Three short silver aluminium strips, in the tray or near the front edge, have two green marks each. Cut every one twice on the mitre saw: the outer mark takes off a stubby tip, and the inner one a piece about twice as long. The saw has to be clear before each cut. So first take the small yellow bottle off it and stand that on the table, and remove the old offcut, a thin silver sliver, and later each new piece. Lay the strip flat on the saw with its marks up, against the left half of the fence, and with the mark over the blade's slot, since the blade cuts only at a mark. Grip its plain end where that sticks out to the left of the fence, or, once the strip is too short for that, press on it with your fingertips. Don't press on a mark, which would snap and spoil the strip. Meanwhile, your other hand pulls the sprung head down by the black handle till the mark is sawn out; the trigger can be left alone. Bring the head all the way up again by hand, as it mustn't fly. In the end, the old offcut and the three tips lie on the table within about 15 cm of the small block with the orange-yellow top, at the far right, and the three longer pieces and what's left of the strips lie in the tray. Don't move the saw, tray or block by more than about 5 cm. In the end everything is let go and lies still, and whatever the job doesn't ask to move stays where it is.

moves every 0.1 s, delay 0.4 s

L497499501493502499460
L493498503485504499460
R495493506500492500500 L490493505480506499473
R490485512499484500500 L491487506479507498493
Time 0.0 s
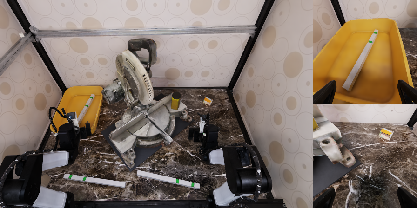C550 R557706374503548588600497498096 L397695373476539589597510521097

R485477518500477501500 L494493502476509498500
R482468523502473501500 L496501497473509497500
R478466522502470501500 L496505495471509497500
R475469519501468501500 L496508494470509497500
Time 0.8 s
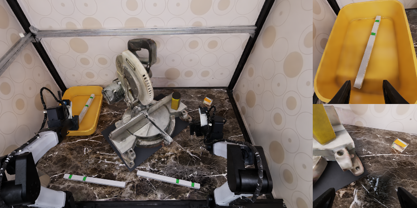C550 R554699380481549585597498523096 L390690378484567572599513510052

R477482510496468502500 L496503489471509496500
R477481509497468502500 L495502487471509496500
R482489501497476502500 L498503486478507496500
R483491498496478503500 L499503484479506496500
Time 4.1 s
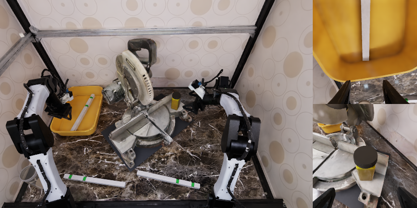C550 R538677395421549537544503590096 L382691379501600502598499482052

R472524513499501500500 L498531507504500501500
R478526512498503500500 L498527507504500501500
R485524511498504499500 L498525505
R488520511499504499500 L499522504
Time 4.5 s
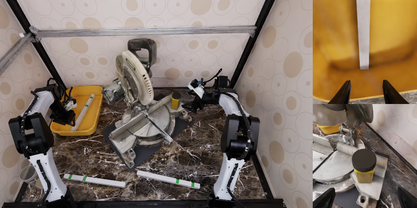C550 R536677397420547538544501590096 L382703377502600500598498482052

R492516508499503498500 L499517503
R492516506499503498500 L499515501
R493516505498503498500 L500514500
R492517505498503499500 L500515498
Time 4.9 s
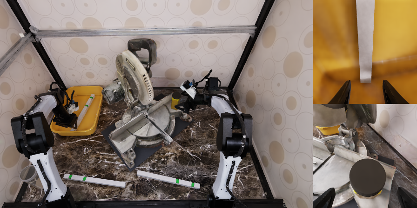C550 R528682400420546537543502590096 L382711378501600502598499481052

R492518504497502499500 L500515498
R492519504497502499500 L500515497
R494517503497503498500 L500512498
R497513502498503498500 L500510497
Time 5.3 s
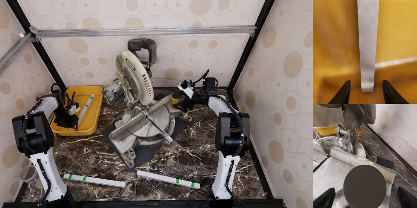C550 R526683402420546538543501590096 L381714379501600504598500481052

R498511501498503498500 L500507497
R499511501498502498500 L501507497
R499511500498502498500 L501506496
R499511500498502498500 L501506496
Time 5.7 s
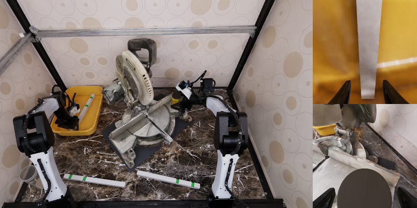C550 R524685402420546538543502590096 L381716379501600504598500481052

R500510499 L501504497
R501507499 L500501499
R501503499499501500460 L500499500500500500460
R501502500500500500460 L500499500500500500460
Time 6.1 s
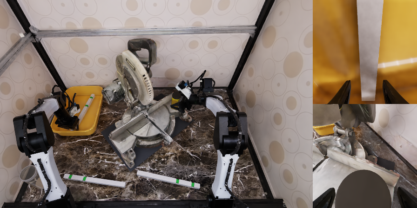C550 R524685403420547538544501590096 L381717379501600504598500481052

R501502500500500500460 L500499499500500500469
R501501500500500500460 L500499500500500500481
R501501500500500500460 L500499500500500500481
R501501500500500500461 L500499499500500500481
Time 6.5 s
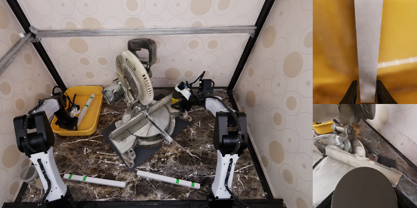C550 R523687403421548539545502589067 L382718379501600503598500481026

R501501500500500500461
R501501500500500500461
hold
hold
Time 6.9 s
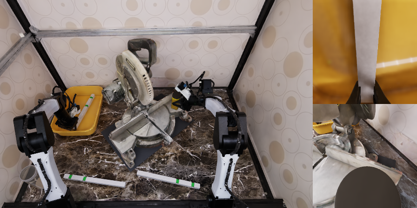C550 R523687403421548539545502589039 L382718379501600503598500481020

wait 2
R512492493500504500490
R523483486500507500490
R533481479499511500490
R542479475498515500490
R544477476500518500490
R530477485502513500490
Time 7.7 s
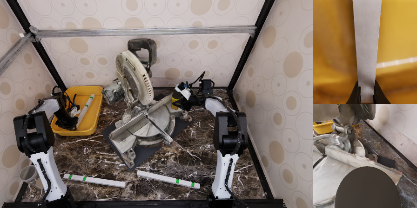C550 R524687402421547539545501589039 L382718379501600503598500481020

R528478487504513500490
R531479487505514499490
R537478481506516499490
R530473489507513499490
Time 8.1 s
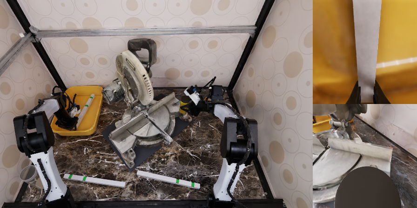C550 R535687394427550547557506582039 L382718379501600503598500481020

R530477492508512499490
R530479492510512499490
R535483486510514499490
R528478492510511499490
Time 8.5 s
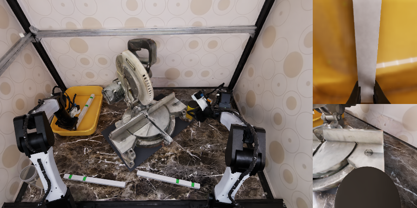C550 R545689387435552555568508573039 L382718379501600504598500481020

R529476495512512498490
R530477495512512497490
R536482488511515497490
R529479494510511497490
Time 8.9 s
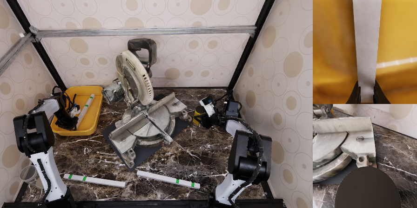C550 R554693381443554562577510563039 L382718379501600504598500481020

R530479495511511496490
R532480494511512496490
R537484488511514496490
R530481493510511496490
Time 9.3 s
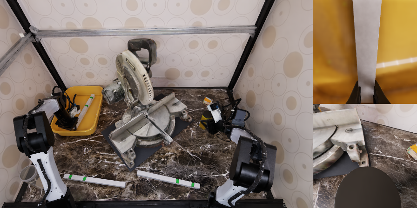C550 R563695376452554569585510552039 L382718379501600504598500481020

R531480495510511495490
R533481494511512495490
R537485489510514495490
R531483493510511495490
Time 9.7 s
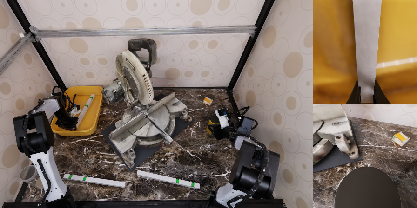C550 R572699371462554575591509540039 L382718379501600504598500481020

R531482495510511494490
R534481494510512494490
R538484491510513494490
R534482494509511494490
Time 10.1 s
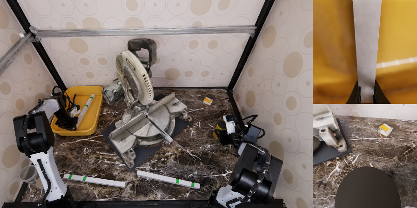C550 R581702365472554579596509527039 L382718379501600504598500481020

R527485498509508493490
R521488501509506493490
R519492500508505494490
R519494501507505495490
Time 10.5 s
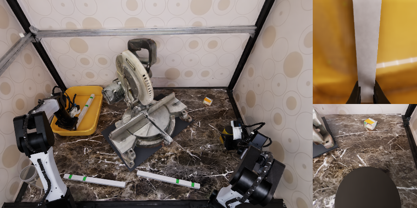C550 R590705361483554582599509515039 L382718379501600504598500481020

R517491503507504495490
R513489505507502495490
R511489506507501495490
R509491507506501495490
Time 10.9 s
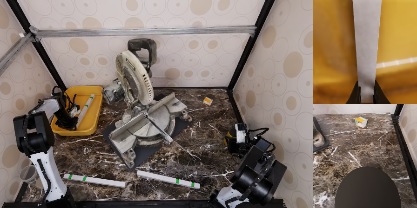C550 R594707358489553584599507508039 L382718379501600504598500481020

R507494506506501496490
R506497504505501497490
R505497503504501497490
R504497502
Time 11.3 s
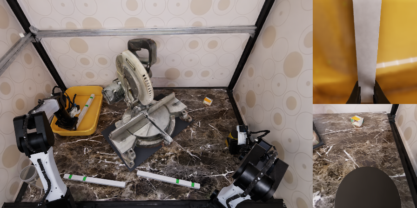C550 R596709358492551585600505506039 L382718379501600504598500481020

R503497501
R503497501
R503497500
R503497500
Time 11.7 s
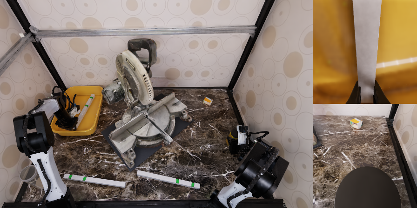C550 R597709359493548587600502507039 L382718379501600503598500481020

R503497500
R502497500
R502497500
R502497500
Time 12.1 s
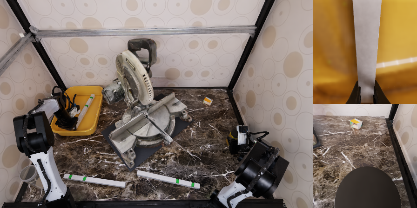C550 R597709359493548587600502507039 L381718379501600503598500481020

R502497500
R502498500
R501498501
R500498501
R500498501
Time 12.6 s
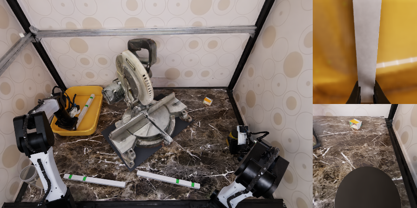C550 R598709359494548588600502506039 L381718379501600503598500481020

R500498501
R500498501
R500498501
R500498501
R500498501
R500498501
R500498501
R500498501
R500498500
R500498500
R500498501
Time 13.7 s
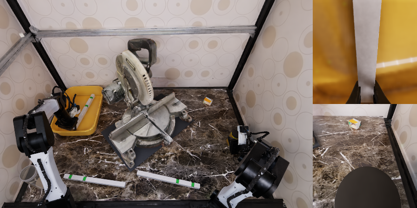C550 R598709359495548587600502505039 L381718379501600503598500481020

R499498501500499500540
R499498501500499500540
R500498501500499500540
R499502500499499501520
R499503500499499501515
R499503500499499502506
R499503500
R499502500
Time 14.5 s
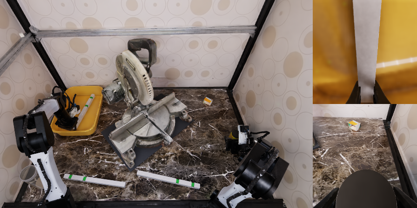C550 R598708359495547588600501505086 L381718379501600503598500481020

R500502500
R501496487
R502489473
R501484467
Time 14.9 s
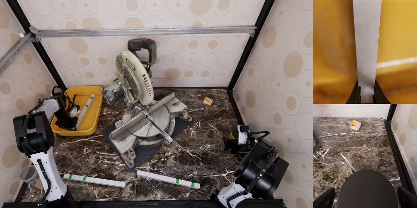C550 R598708359494547588600502506096 L381718379501600503598500481020

R490481464499496498500
R477488461497492500500
R471496460495490502500
R461500463493487502500
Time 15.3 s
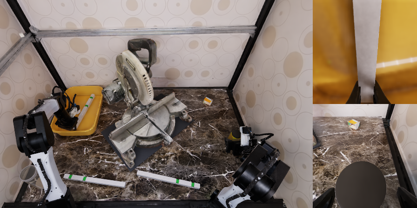C550 R600706355496548588600502504096 L381718379501600503598500481020

R452502468492484501500
R449500473492482500500
R448499483493482500500
R447498493493482500500
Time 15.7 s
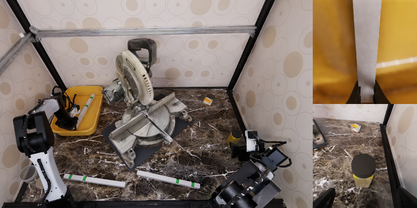C550 R599698345495547588600496508096 L381718379501600503598500481020

R447498500493482499500
R449498504492483498500
R455498506492486497500
R458498508492488497500
